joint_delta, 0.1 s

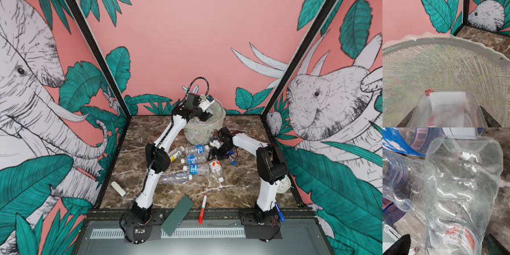R joints 23 112 79 -54 -29 5, 312 -90 53, -16 47 -87, 26 -83 -50, 81. L joints -33 135 145 -43 19 21, 529 -49 269, 52 -67 -53, -82 -56 -11, 60. Camera -101 61 890, 63 -1 -78, -1 -100 0

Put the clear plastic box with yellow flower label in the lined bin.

R504503474533502518501 L499508501494504503495
